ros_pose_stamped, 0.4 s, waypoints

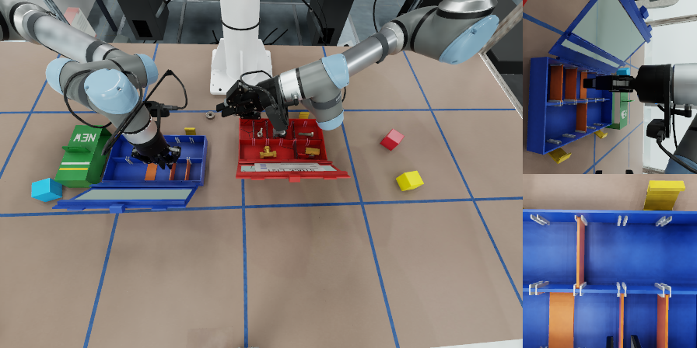R 476 -242 79, 0 0 -100, 1 100 0, 19. L 381 -51 217, -1 -91 -42, 0 -42 91, 25. Camera 803 7 704, -41 7 -91, 5 100 5
right_pose: {position: {x: 0.4755, y: -0.2422, z: 0.0792}, orientation: {x: 0.004, y: 1.000, z: -0.002, w: 0.002}}
right_gripper: {position: 0.0192}
left_pose: {position: {x: 0.3810, y: -0.0506, z: 0.2170}, orientation: {x: 0.844, y: -0.004, z: -0.003, w: 0.536}}
left_gripper: {position: 0.0247}

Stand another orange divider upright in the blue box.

right_pose: {position: {x: 0.4825, y: -0.3187, z: 0.0692}, orientation: {x: 0.010, y: 1.000, z: -0.002, w: -0.002}}
right_gripper: {position: 0.0187}
left_pose: {position: {x: 0.3809, y: -0.0502, z: 0.2169}, orientation: {x: 0.844, y: -0.001, z: -0.005, w: 0.537}}
left_gripper: {position: 0.0243}
